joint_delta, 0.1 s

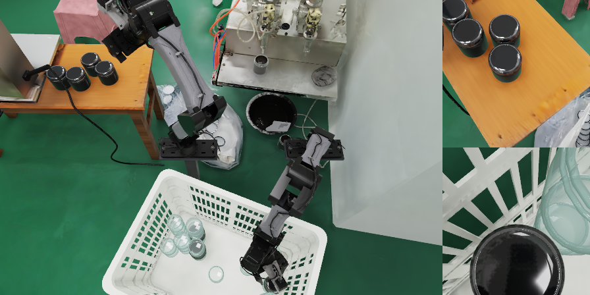R joints 147 149 71 11 -31 -52, -418 -69 145, -56 -25 -79, -42 91 0, 78. L joints 38 61 104 -89 -9 -10, 140 376 705, 42 55 -72, 79 -61 0, 92. Camera -492 109 1302, 46 0 -89, 0 -100 0

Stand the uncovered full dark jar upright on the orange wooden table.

R514529523514505515501
